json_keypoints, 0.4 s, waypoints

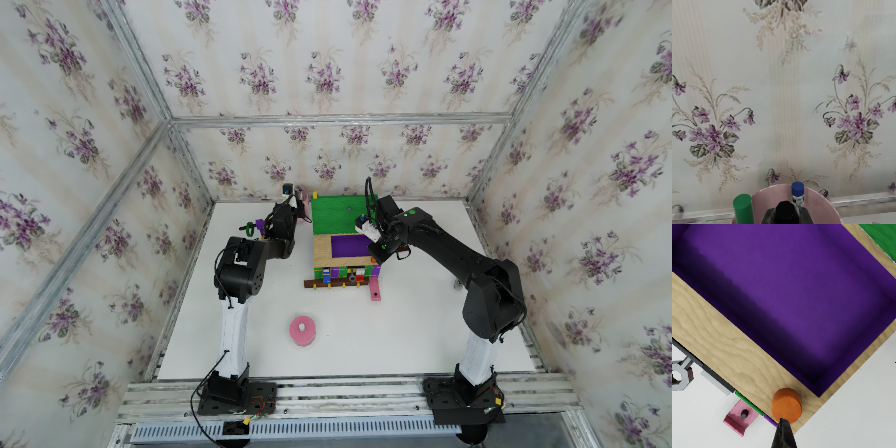R 367 -92 147, 24 21 -95, 69 -73 1, 0. L 632 184 162, 100 -8 1, -8 -100 0, 13. Camera -118 48 884, 64 -2 -77, -2 -100 0
{"right": {"points": [338.7, -117.6, 260.5, 360.4, -85.1, 146.6, 374.1, -99.6, 146.9]}, "left": {"points": [512.0, 194.3, 160.7, 630.2, 168.0, 161.7, 632.9, 200.9, 161.8]}}

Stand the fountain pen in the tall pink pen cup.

{"right": {"points": [338.5, -117.7, 260.5, 360.1, -85.2, 146.6, 373.8, -99.8, 146.8]}, "left": {"points": [511.7, 194.3, 143.3, 630.4, 174.4, 139.7, 632.1, 194.3, 139.8]}}
